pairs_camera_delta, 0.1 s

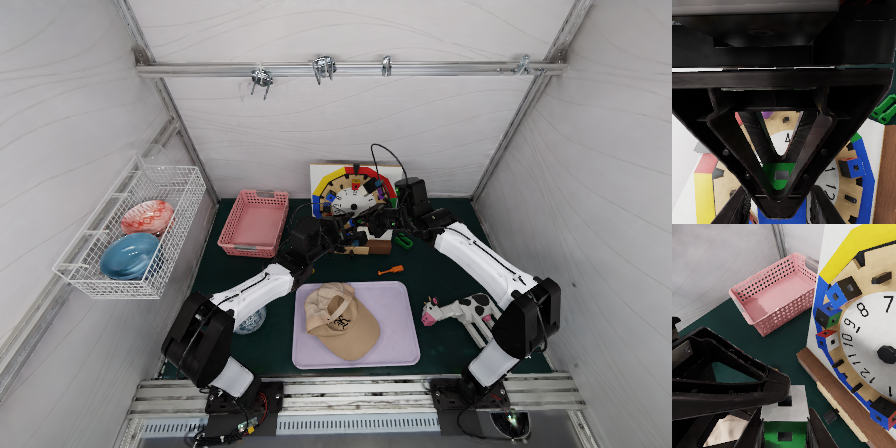R 65 -14 785, -76 -1 65, 58 -46 67, 26. L 48 -9 787, 70 -47 54, 30 88 38, 35. Camera 881, 0 -64 -77

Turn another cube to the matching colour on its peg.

R: position x=+0 y=+0 z=+0 grip=-10 | L: position x=+0 y=+0 z=+0 grip=-2
